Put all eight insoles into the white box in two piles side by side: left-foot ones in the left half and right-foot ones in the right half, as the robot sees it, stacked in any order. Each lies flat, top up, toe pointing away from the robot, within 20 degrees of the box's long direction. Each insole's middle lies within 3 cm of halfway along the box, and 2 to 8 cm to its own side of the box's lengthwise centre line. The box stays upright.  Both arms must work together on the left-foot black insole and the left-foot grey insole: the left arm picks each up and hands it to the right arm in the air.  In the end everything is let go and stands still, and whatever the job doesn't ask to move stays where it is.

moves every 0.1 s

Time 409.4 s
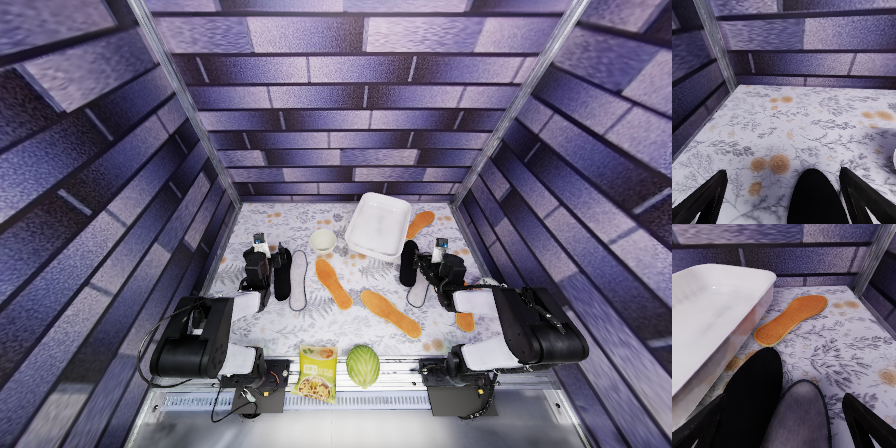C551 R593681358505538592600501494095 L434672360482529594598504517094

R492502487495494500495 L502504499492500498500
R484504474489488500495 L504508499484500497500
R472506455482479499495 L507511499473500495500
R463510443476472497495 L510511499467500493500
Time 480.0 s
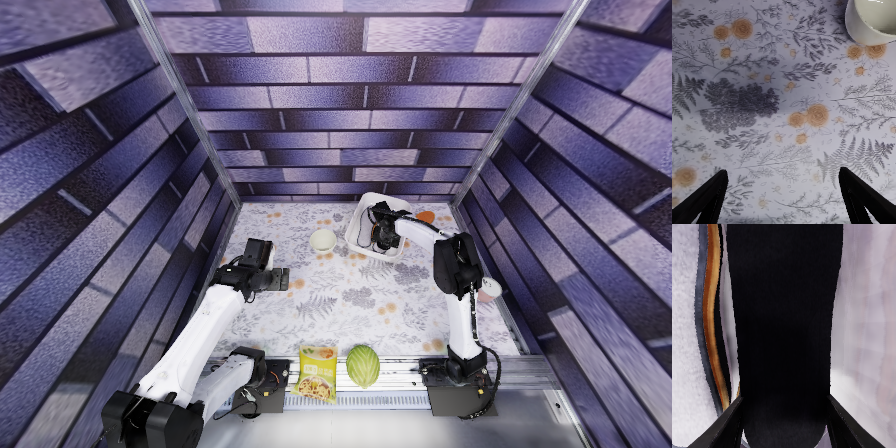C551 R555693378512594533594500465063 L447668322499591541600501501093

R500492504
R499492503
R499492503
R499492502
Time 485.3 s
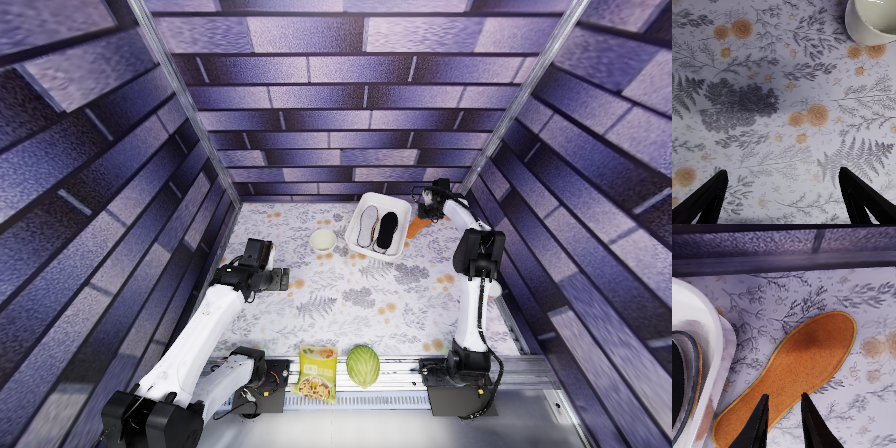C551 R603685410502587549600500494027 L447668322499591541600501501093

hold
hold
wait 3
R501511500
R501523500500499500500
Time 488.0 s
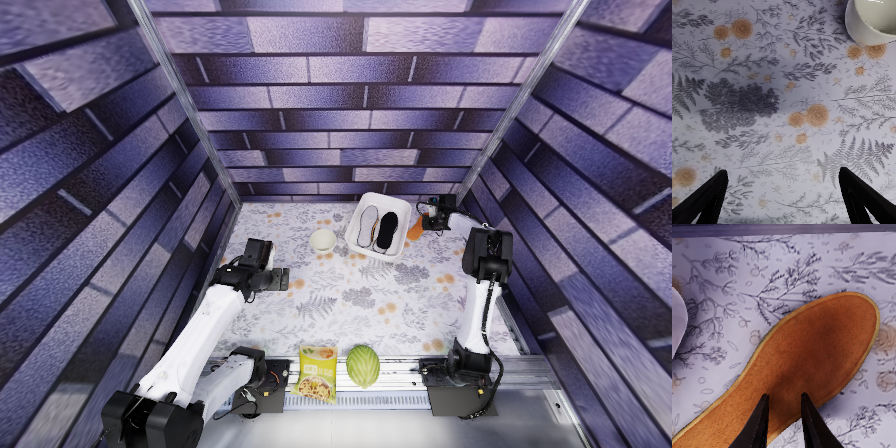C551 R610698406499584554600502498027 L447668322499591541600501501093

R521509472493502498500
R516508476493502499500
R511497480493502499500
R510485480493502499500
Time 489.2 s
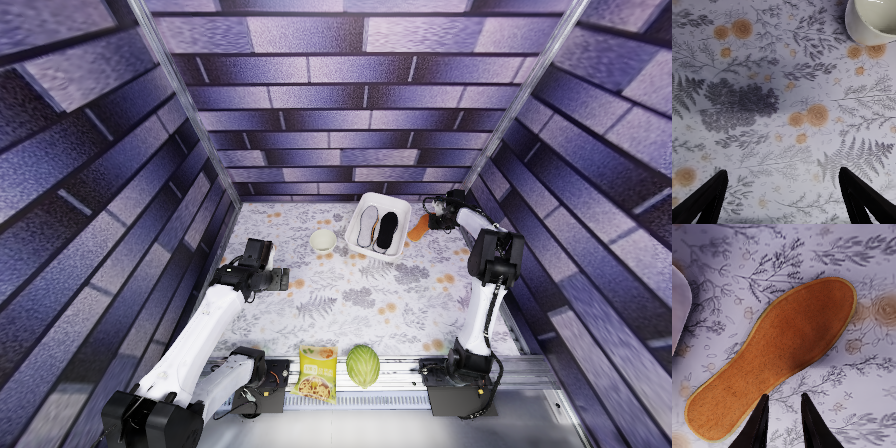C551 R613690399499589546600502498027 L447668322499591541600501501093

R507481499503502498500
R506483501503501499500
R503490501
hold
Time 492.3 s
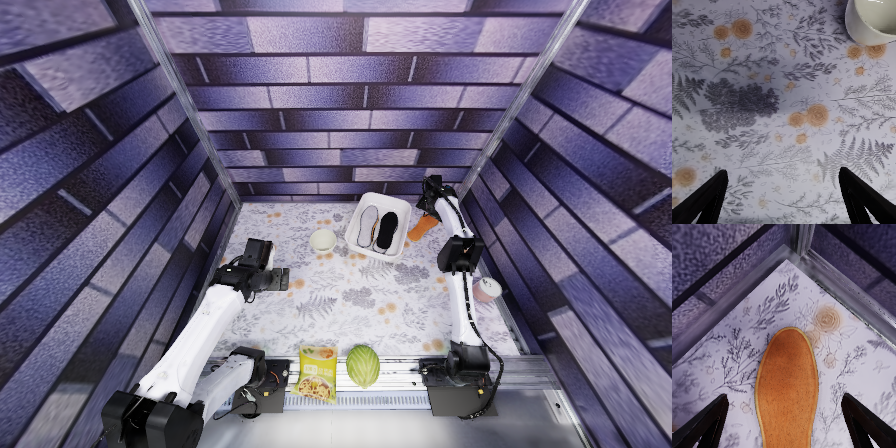C551 R617686415541582540569501427094 L447668322499591541600501501093

R499509496498502499500
R498502499
R499491503
R500491503
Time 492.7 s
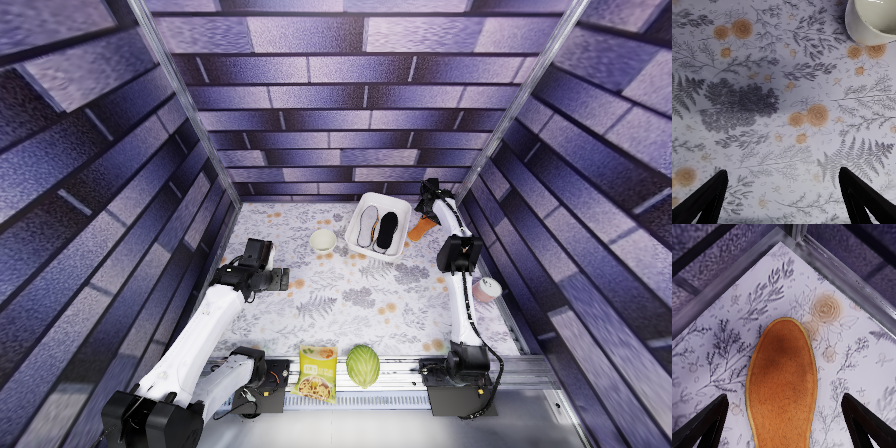C551 R617690413542583537568499426094 L447668322499591541600501501093

R501492503
R500492503
R500493502
R500493501
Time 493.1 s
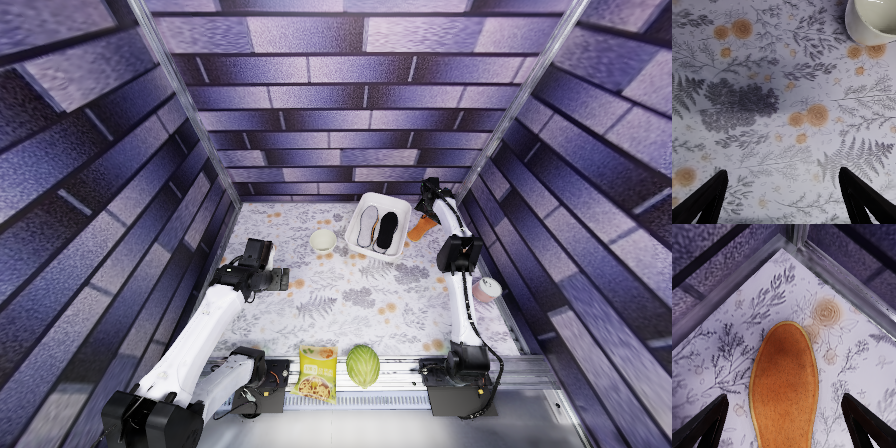C551 R617689414542582538567500426094 L447668322499591541600501501093

R500497500
R500498500
hold
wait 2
R503509502502499497500
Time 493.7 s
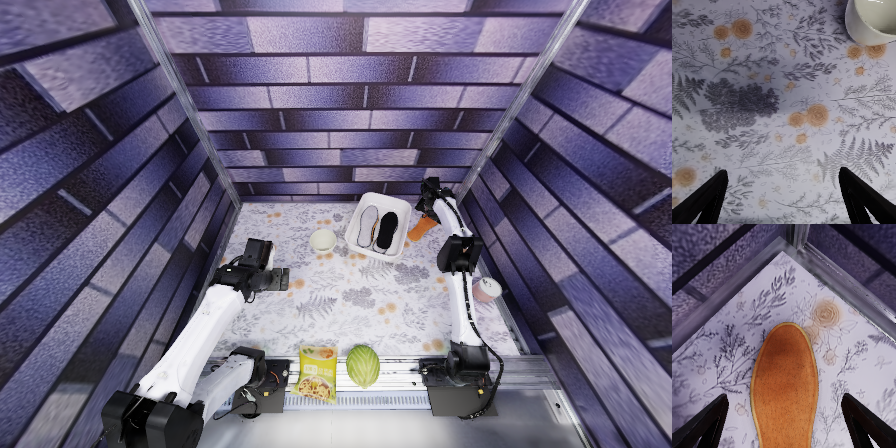C551 R617688414542582539567500426094 L447668322499591541600501501093

R505517505505499494500
R505524506505499493500
R505521514508499494500
R502517515507499495500
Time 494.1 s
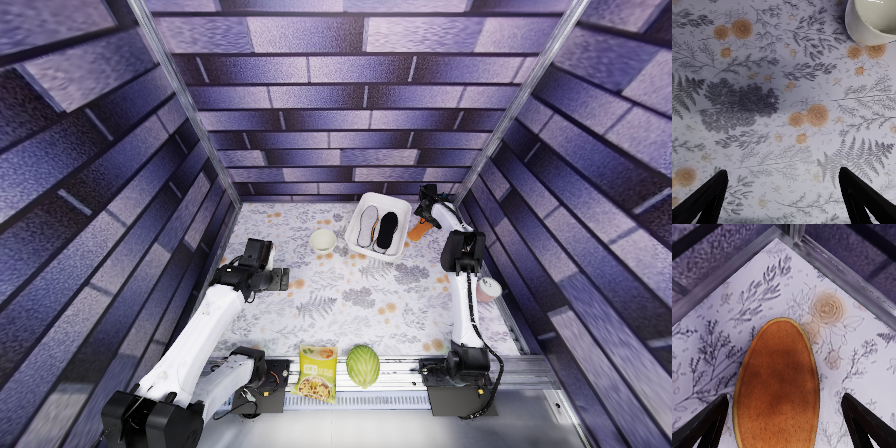C551 R618695413545580539567498426094 L447668322499591541600501501093

R501515510505499497500
R500513506503499498500
R500515503
R500514501
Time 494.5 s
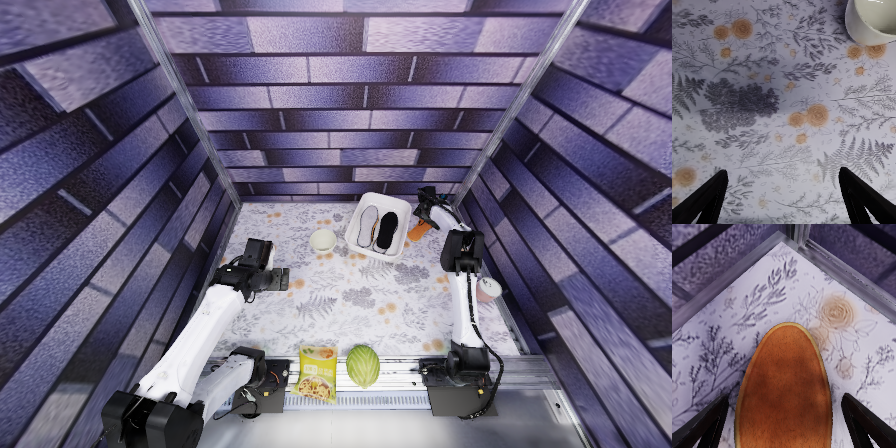C551 R619697415546577543567501426094 L447668322499591541600501501093

R500514501
R500517499
R500517499
R500517498497499499500
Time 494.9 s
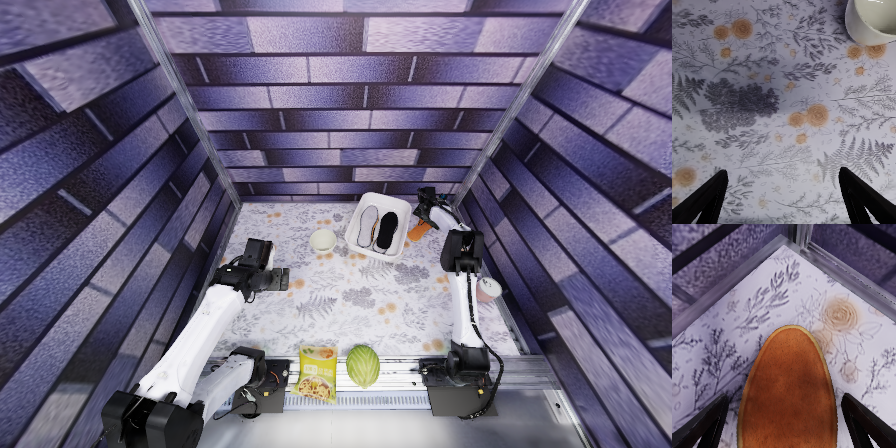C551 R619698417547576545567503426094 L447668322499591541600501501093

R500517497497499499500
R500518497496499499495
R500519497496499499495
R500519496496499499495
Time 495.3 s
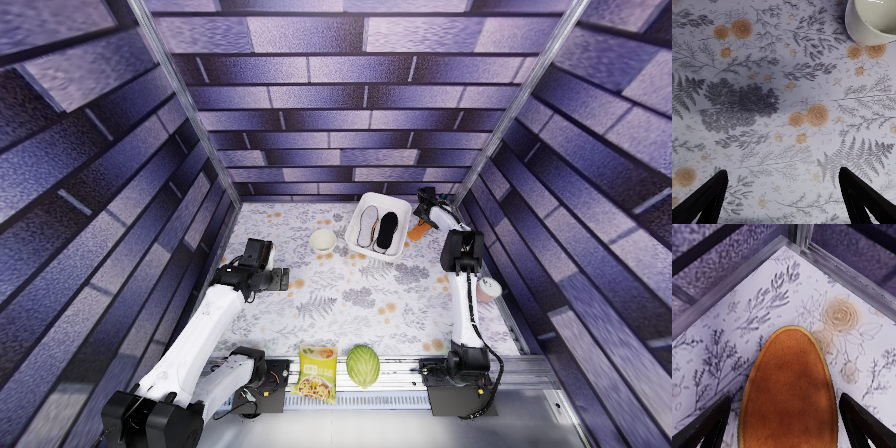C551 R619697417547576545567503426089 L447668322499591541600501501093

R500519496496499499495
R500519496496499499495
R500519496496499499495
R500519496496499499495
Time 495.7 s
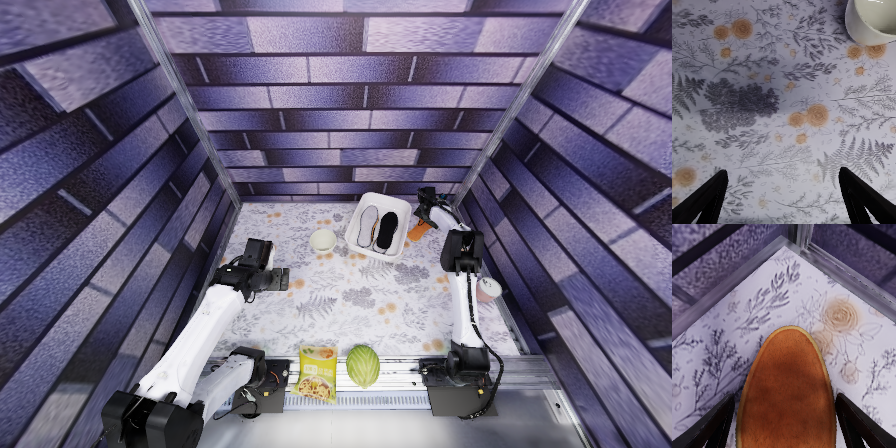C551 R619698417547576545567502426083 L447668322499591541600501501093

R500518496496499499495
R499517497497499499495
R499515497497500499495
R499514498497500500495
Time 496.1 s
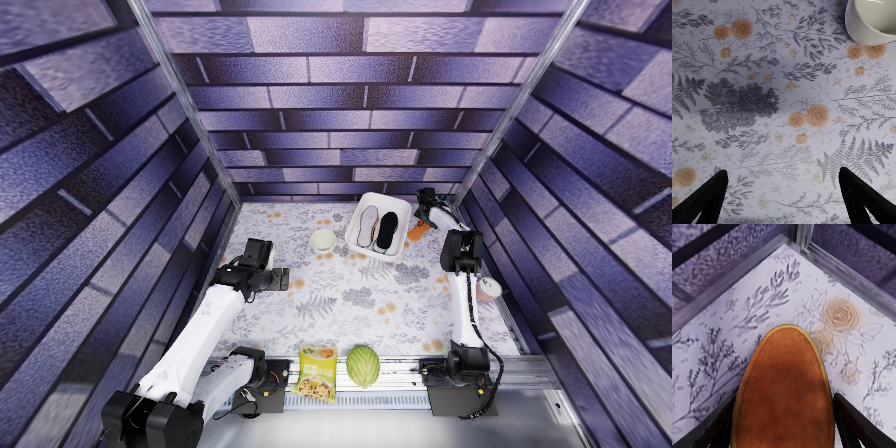C551 R619698417548575545568501426078 L447668322499591541600501501093

R499514497497500501495
R499513497497500501495
R499513497497499502507
R499512497497499502500
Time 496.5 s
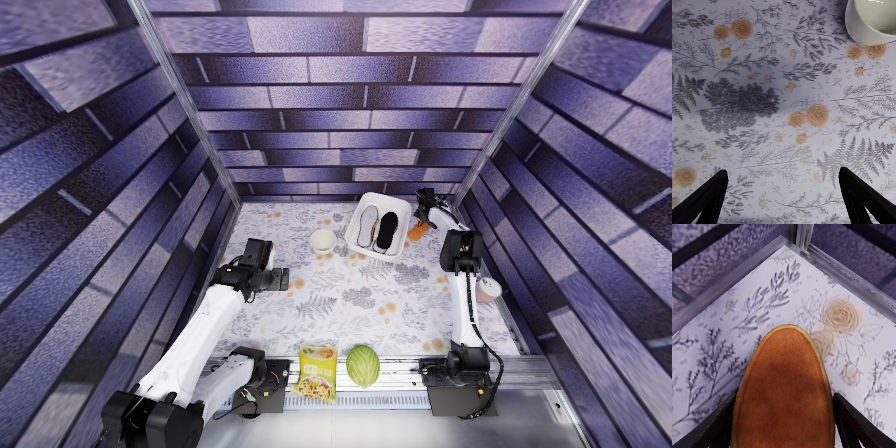C551 R619699417549575545568500426078 L447668322499591541600501501093

R499512496497499502500
R498512496497499502500
R498512496497499502500
R498512496497499502500
R498512496497499502500
R498512496497499502500
R498512496497499502500
R497499496499499502500
R497485496501499501500
R497471496503499501500
R498458496504499501500
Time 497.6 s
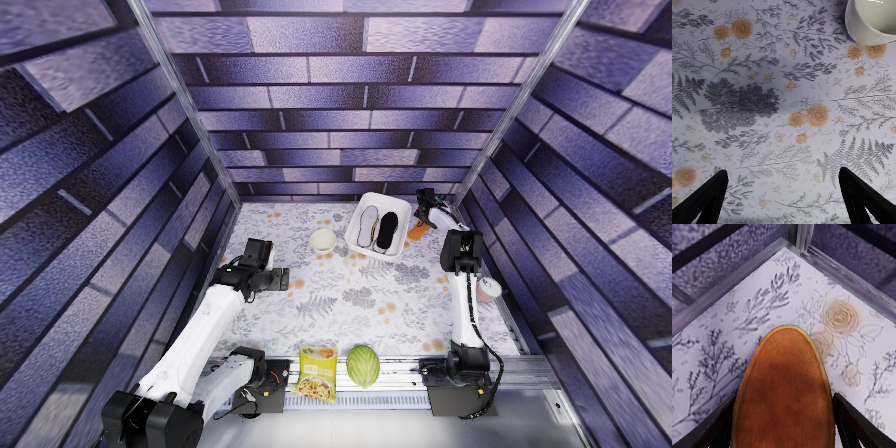C551 R619698417549575546568501426078 L447668322499591541600501501093

R498444496505499501500
R498430497507499500500
R499417499510499500500
R500405502514500499500
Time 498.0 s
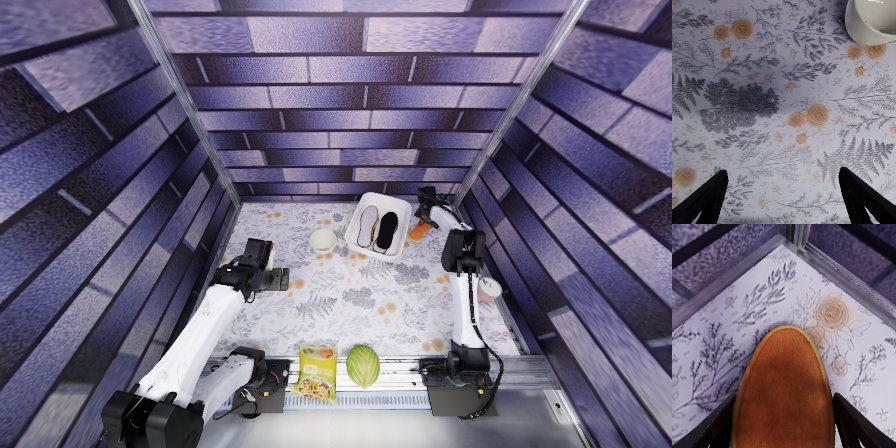C551 R618695414547576544568500427078 L447668322499591541600501501093

R501397505516500498500
R501393506518500497500
R499392506518500497500
R497391504518500497500
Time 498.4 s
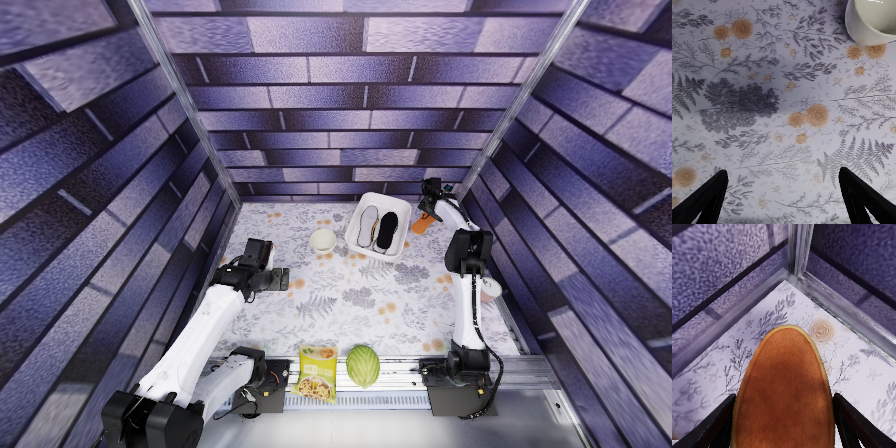C551 R618683415547574548569503427078 L447668322499591541600501501093

R472402504518496498500
R448414502517492498500
R427428500516489499500
R417438502516488500500
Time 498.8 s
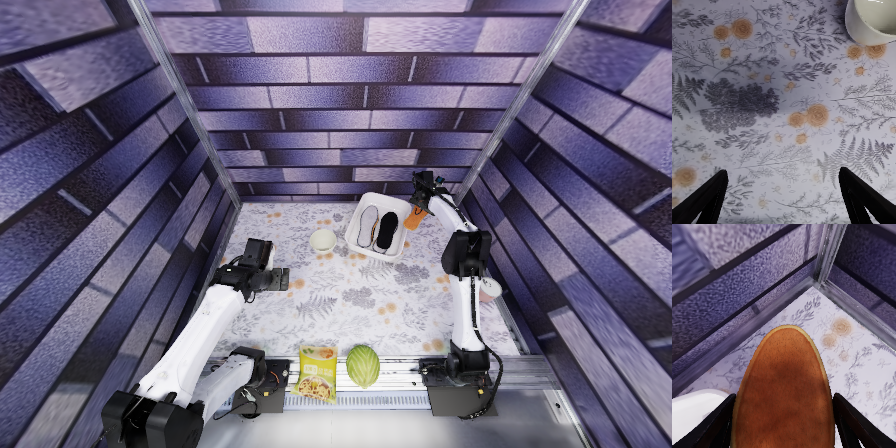C551 R601672416541571557576507436078 L447668322499591541600501501093

R419443503517488501500
R425443504518490502500
R429440504519491503500
R429435506520491505500
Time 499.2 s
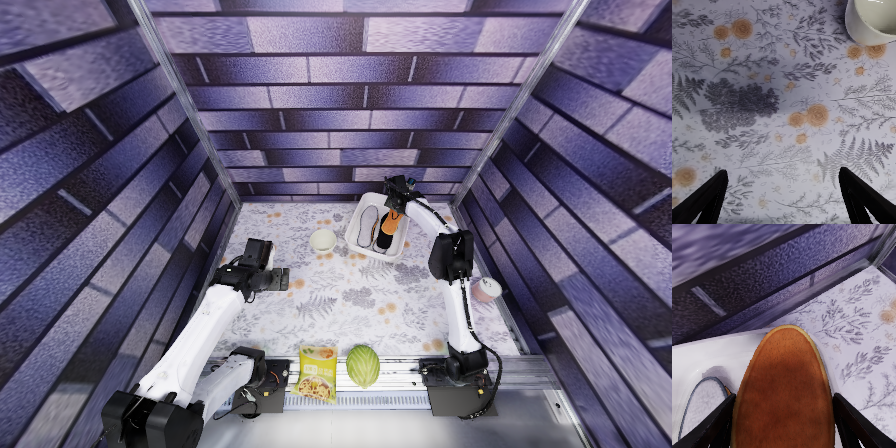C551 R573673415530570565586509450078 L447668322499591541600501501093

R427438506519491505500
R425441508518491506500
R439469509512493505500
R455505506504496502500
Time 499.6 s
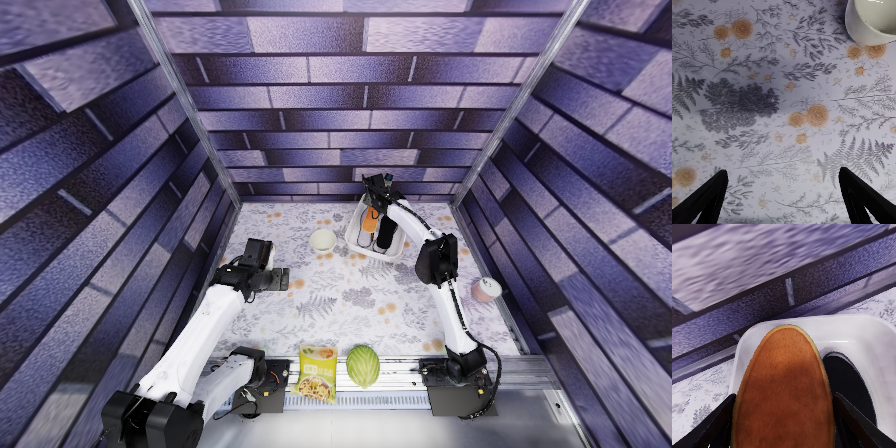C551 R547668417518565574592516464078 L447668322499591541600501501093

R481533502497500500500
R497539503494502499500
R505518504498503500500
R504496507504503502500
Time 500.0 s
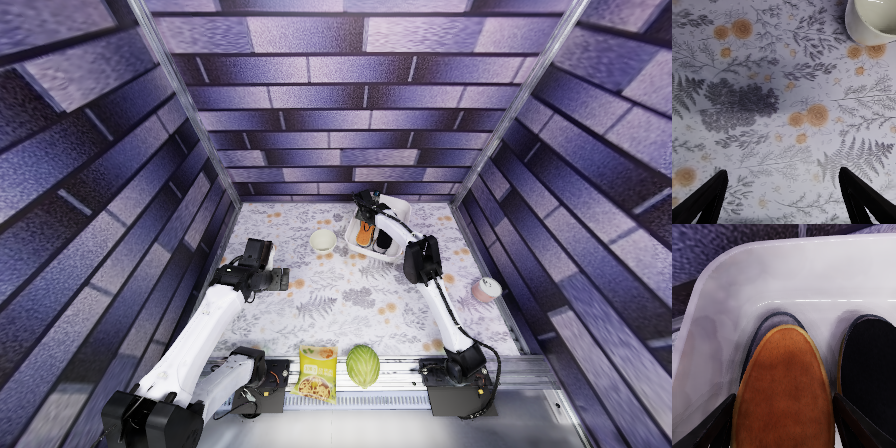C551 R543691415520574565593506464078 L447668322499591541600501501093

R504479509508503504500
R503475510510503504500
R504474508509503504500
R503473507507502504500
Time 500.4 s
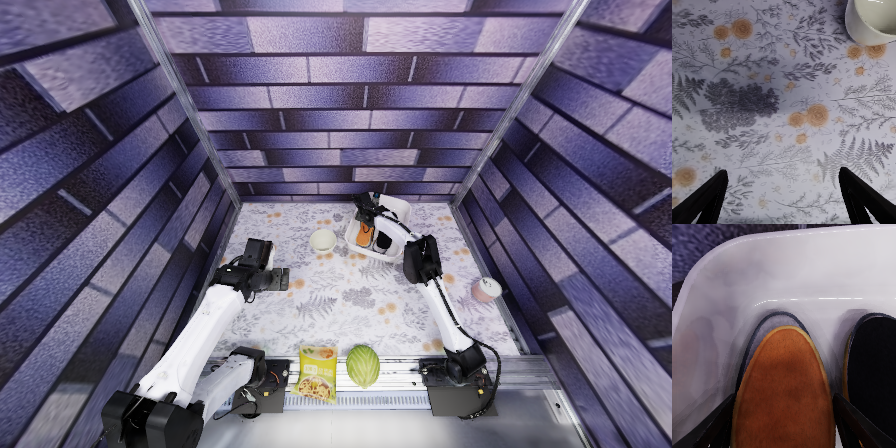C551 R543693416521572567593507463078 L447668322499591541600501501093

R503473505506502504500
R503473504505502504500
R503473504505502504500
R503473504505502504500
R503474504505502504500
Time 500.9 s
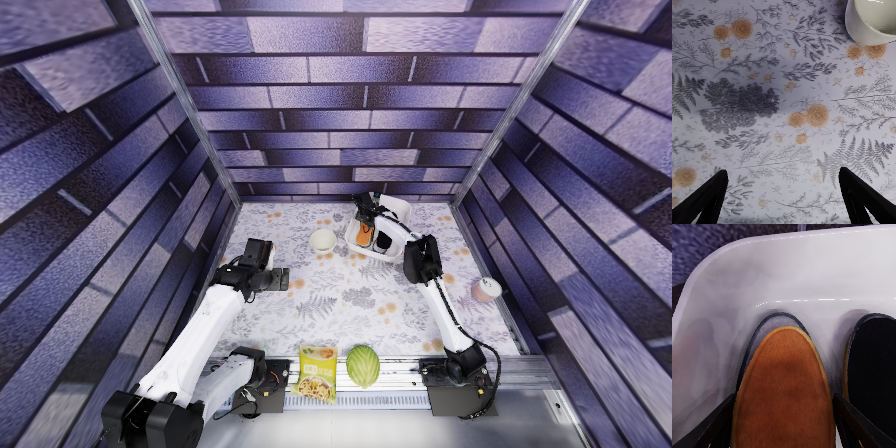C551 R543693416520572567592509463078 L447668322499591541600501501093

R503475504505502503500
R502476504505501502500
R500478504505500501500
R498481504504500501500
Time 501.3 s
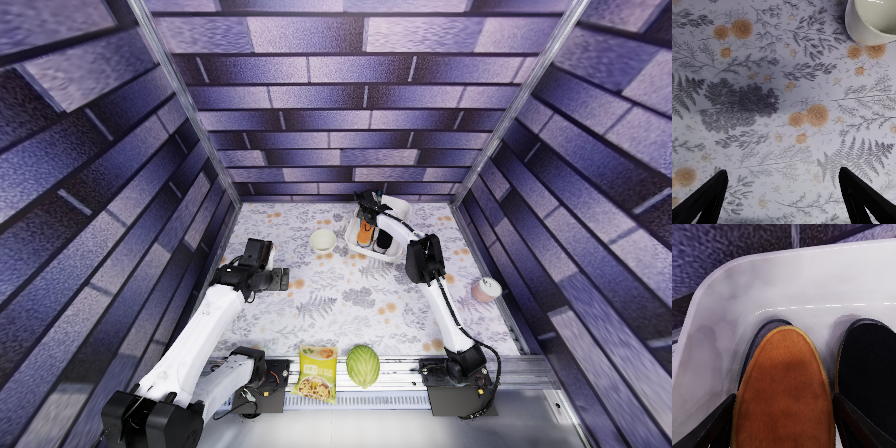C551 R545689416520571568592511462078 L447668322499591541600501501093

R498487504503500500500
R498494503
R499497502
hold
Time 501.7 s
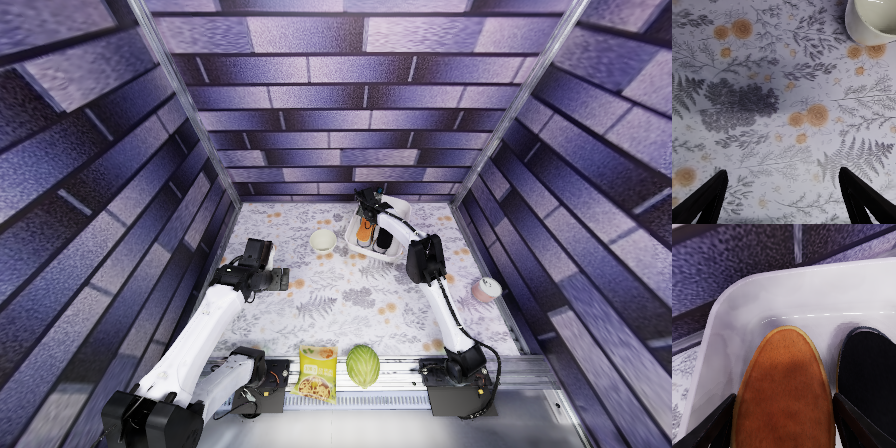C551 R544686417519569569592513462078 L447668322499591541600501501093

hold
R500502500
R500503500
R500505499
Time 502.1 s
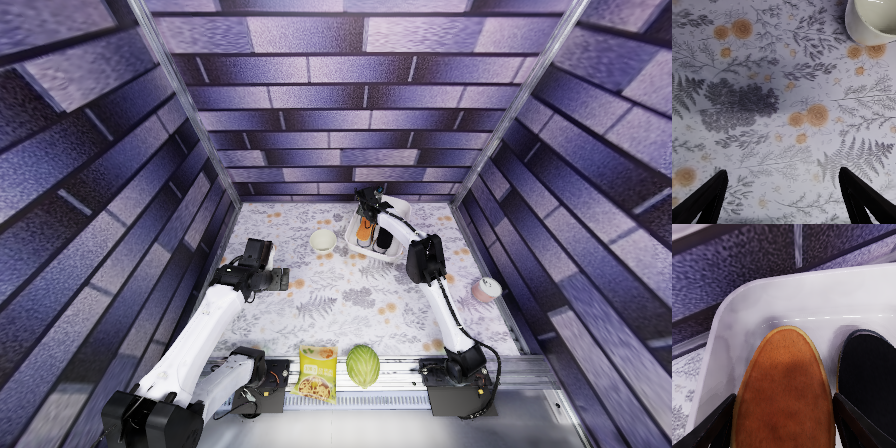C551 R544685417519569570591514462078 L447668322499591541600501501093

R501506498
R501507498
R501507498
R500507499
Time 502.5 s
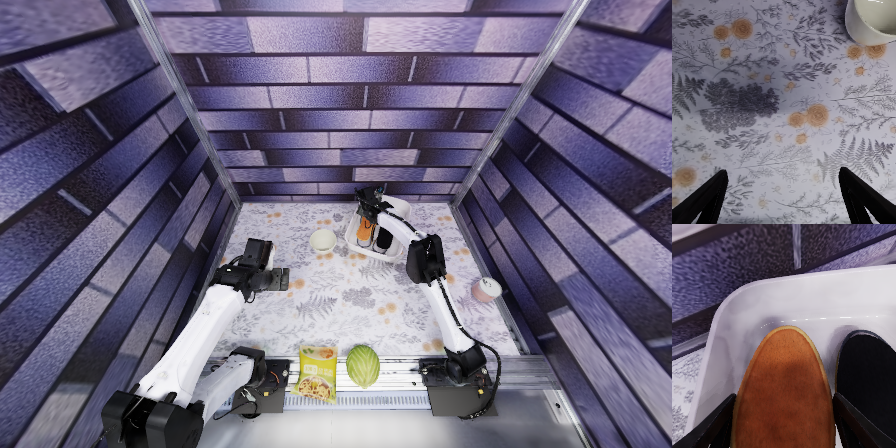C551 R544685417520569570591513461078 L447668322499591541600501501093

R500511499
R500515499
R500514499499500500516
R500514499499500500516
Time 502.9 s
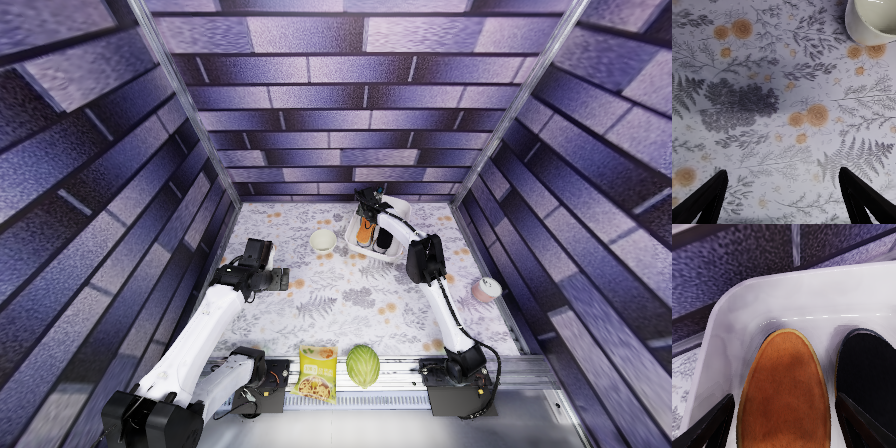C551 R545686417520569570591513461088 L447668322499591541600501501093

R500511500499500500510
R500509501
R499509500
R499509500
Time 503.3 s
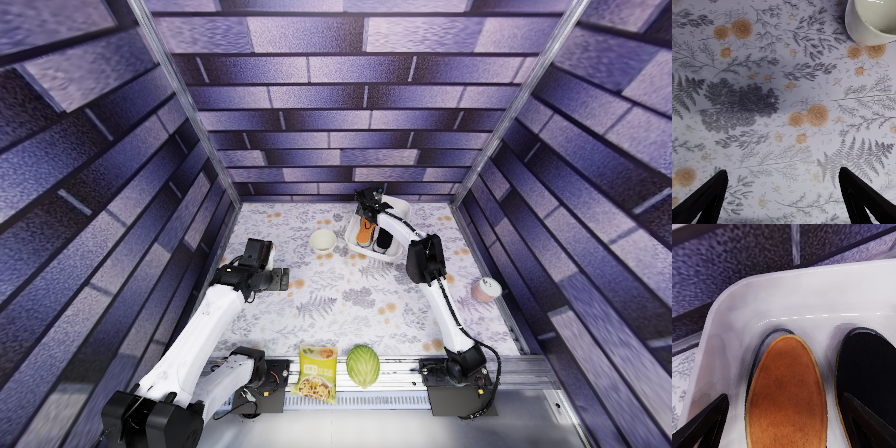C551 R545686417520569570591513461093 L447668322499591541600501501093

R500488498501499501500
R502468495502499501500
R510454474500496501500
R518436455499493502500
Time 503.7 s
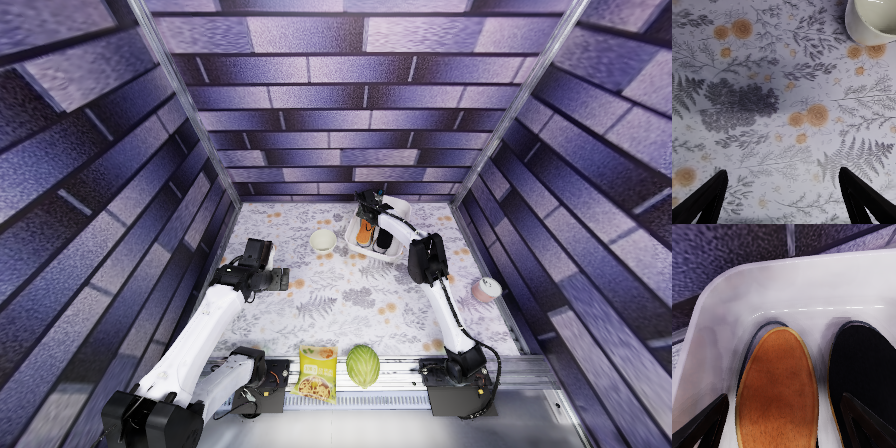C551 R547687411521572566592508462093 L447668322499591541600501501093

R524434437498490503500
R525438436500488506500
R528458433498487505500
R528478430494487504500
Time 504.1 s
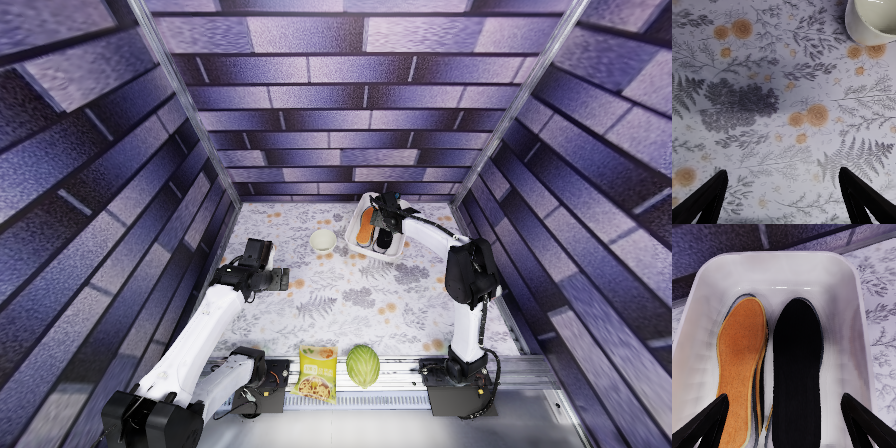C551 R556673391515575564595508469093 L447668322499591541600501501093

R526488429491486502500
R525488427491486502500
R526486425491486502500
R528487421490486501500
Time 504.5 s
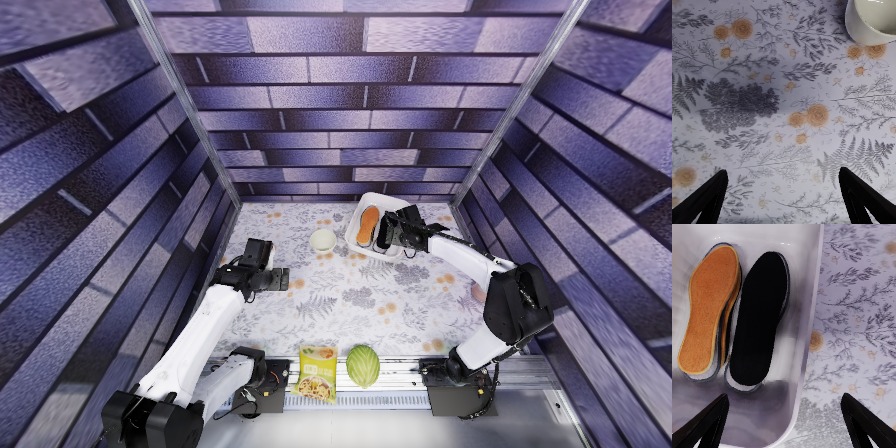C551 R568671364508582556598504480093 L447668322499591541600501501093

R527490422489486501500
R525494423489486500500
R519497436489488500500
R514500447490490500500
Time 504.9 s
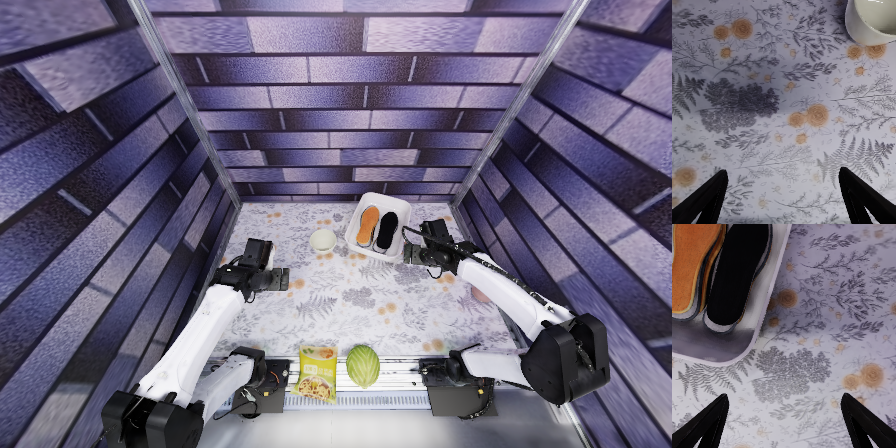C551 R577668345504586551599502488093 L447668322499591541600501501093

R506501467493492500500
R501503478494494501500
R498501487496496502500
R498500491497498502500
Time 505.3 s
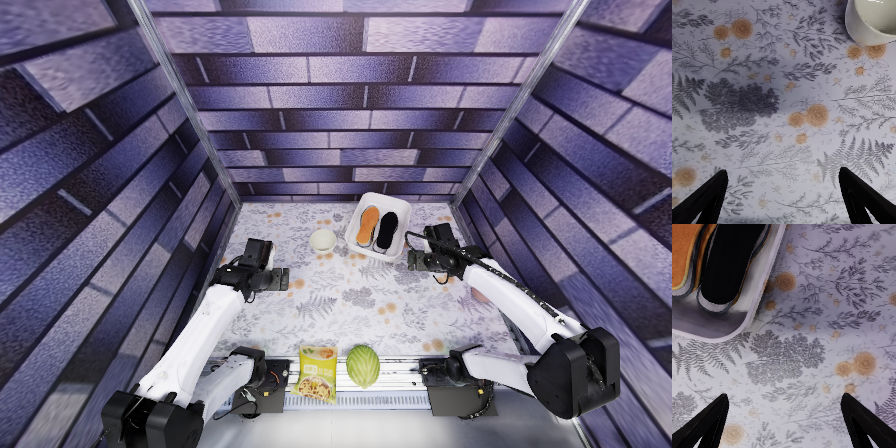C551 R578669339503588547600500493093 L447668322499591541600501501093

R499499492498498502500
R499499493498499502500
R499498494
R499498495
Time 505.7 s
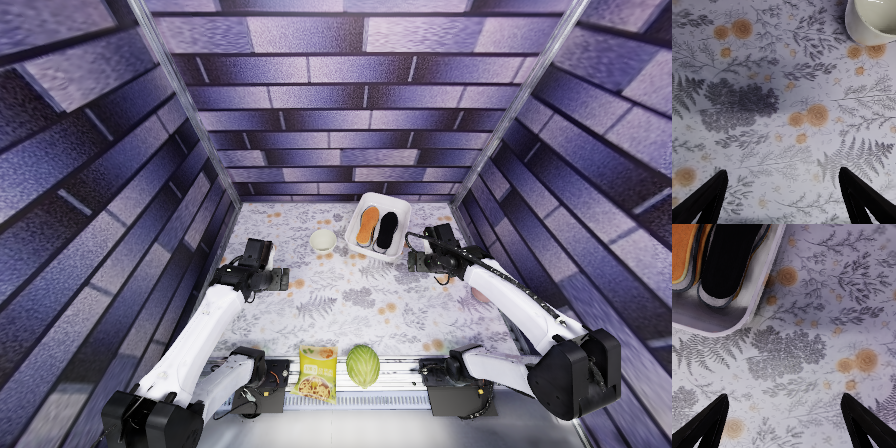C551 R578669338502589545600501494093 L447668322499591541600501501093

R500498497
hold
hold
hold
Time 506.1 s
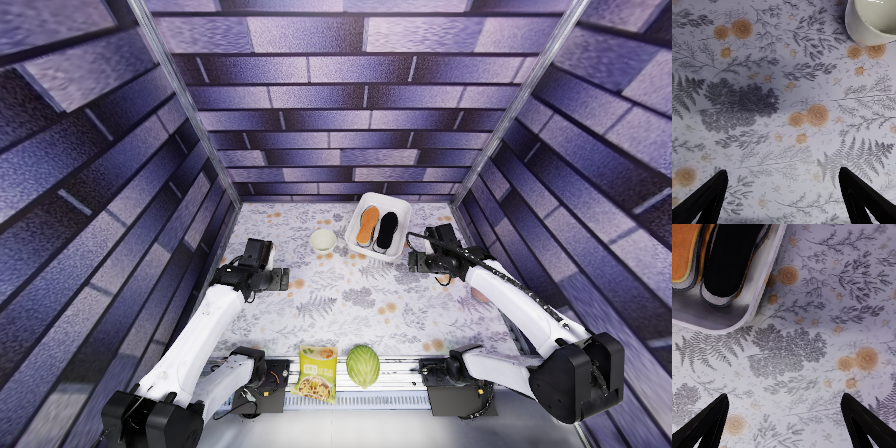C551 R578668337501589545600502495093 L447668322499591541600501501093

hold
hold
hold
hold
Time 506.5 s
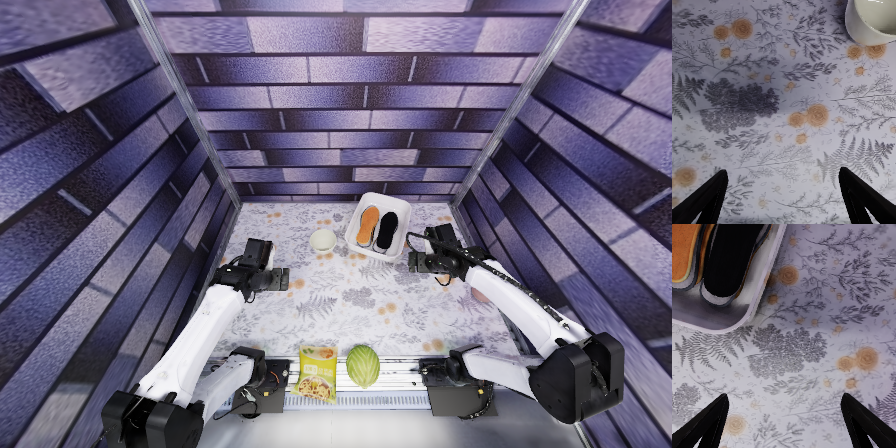C551 R578668337501589545600502495093 L447668322499591541600501501093

hold
hold
hold
hold
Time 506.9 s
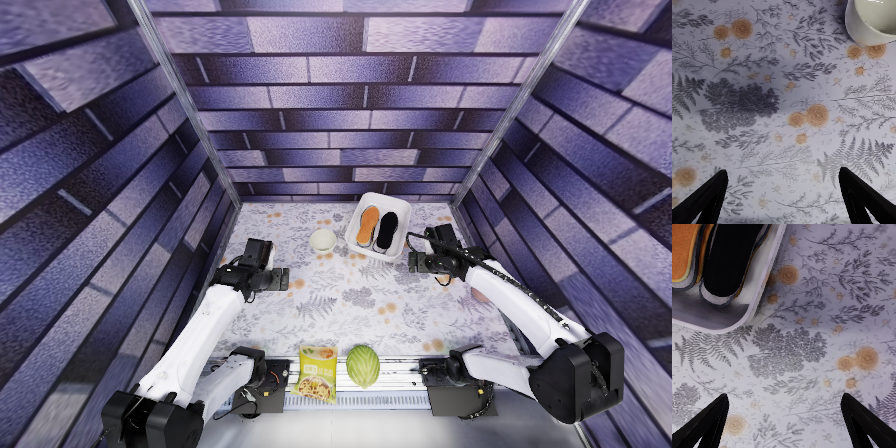C551 R578668337501589545600502495093 L447668322499591541600501501093

hold
hold
hold
hold
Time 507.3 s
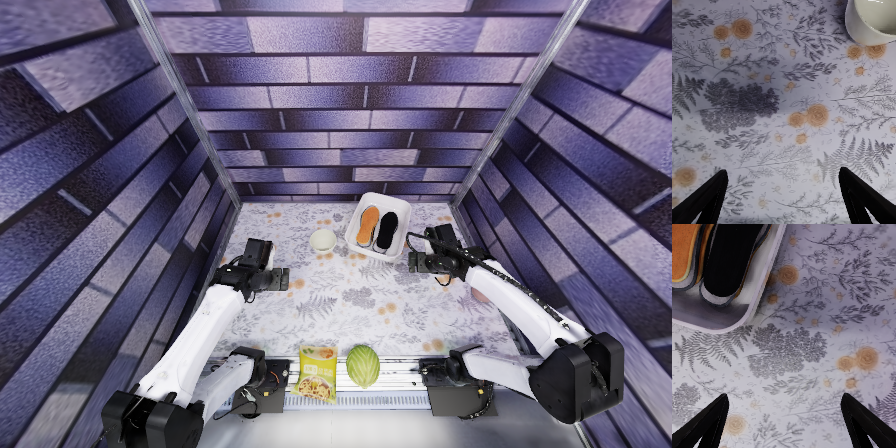C551 R578668337501589545600502495093 L447668322499591541600501501093

done
